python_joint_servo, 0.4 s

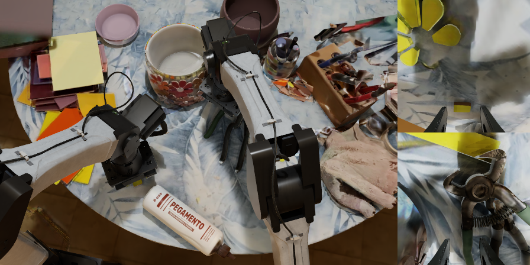R joints 27 138 117 -67 2 53, 426 -42 32, 5 -2 -100, -45 -89 -1, 37. L joints -27 98 54 -50 7 -62, 221 117 19, -12 -7 -99, 59 -81 -1, 41. Camera 60 -55 870, 32 7 -94, 20 -98 0
right.servo_j([0.467, 2.402, 2.042, -1.173, 0.036, 0.931])
right.gripper.move(0.037)
left.servo_j([-0.465, 1.717, 0.941, -0.872, 0.120, -1.089])
left.gripper.move(0.041)

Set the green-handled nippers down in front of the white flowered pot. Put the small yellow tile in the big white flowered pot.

right.servo_j([0.467, 2.402, 1.985, -1.148, 0.041, 0.931])
right.gripper.move(0.036)
left.servo_j([-0.463, 1.728, 0.935, -0.861, 0.119, -1.080])
